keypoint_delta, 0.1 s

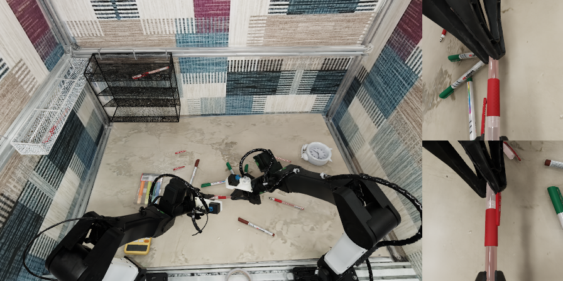R 75 802 381, -75 66 -4, -5 1 100, 8. L -14 799 373, 72 52 45, 1 64 -77, 12. Camera 880, -1 78 63, 100 1 0

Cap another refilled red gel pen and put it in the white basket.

R501501499501502508502502492 L500501500498494509499510491
